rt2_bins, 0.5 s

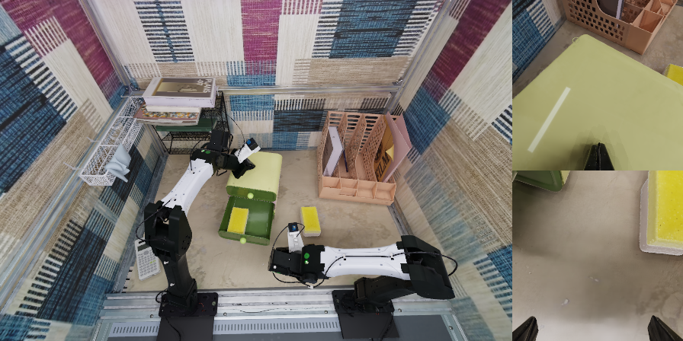R 156 -72 93, 60 0 -80, 8 -100 6, 86. L 441 73 240, 33 -71 -63, -91 -42 -1, 0. Camera -115 54 906, 63 0 -78, -2 -100 -2

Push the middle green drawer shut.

0 101 214 133 133 82 133 79 128 128 128 128 128 128 255
